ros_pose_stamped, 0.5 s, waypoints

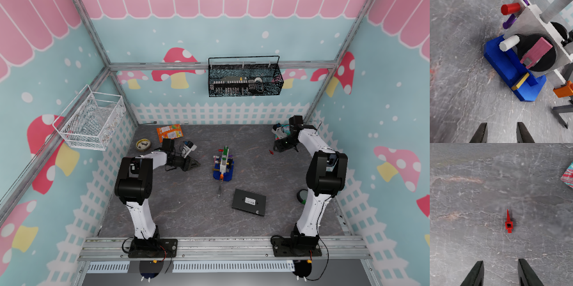R 471 -310 91, 33 20 -92, 41 -91 -5, 34. L 384 136 66, 16 -84 -51, -74 -45 51, 28. Camera -125 46 876, 63 -1 -78, -1 -100 0
right_pose: {position: {x: 0.4710, y: -0.3105, z: 0.0912}, orientation: {x: -0.959, y: -0.203, z: -0.187, w: 0.064}}
right_gripper: {position: 0.0344}
left_pose: {position: {x: 0.3839, y: 0.1361, z: 0.0663}, orientation: {x: 0.809, y: -0.319, z: 0.265, w: 0.417}}
left_gripper: {position: 0.0279}

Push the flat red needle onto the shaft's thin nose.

right_pose: {position: {x: 0.4836, y: -0.3210, z: 0.0701}, orientation: {x: -0.932, y: -0.249, z: -0.254, w: 0.068}}
right_gripper: {position: 0.0353}
left_pose: {position: {x: 0.3841, y: 0.1359, z: 0.0666}, orientation: {x: 0.808, y: -0.319, z: 0.266, w: 0.418}}
left_gripper: {position: 0.0284}
